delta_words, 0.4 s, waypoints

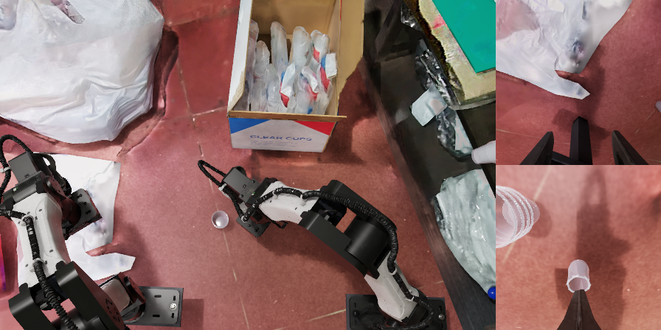R 25 1144 218, -5 100 4, 62 -1 78, 0. L -354 995 180, 0 100 1, 84 0 54, 55. Camera 1211, 0 96 30, 100 0 0

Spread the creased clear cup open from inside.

R right 2 down 1 near 2 tipnear 1 L up 1 away 1 tipaway 0 close 1
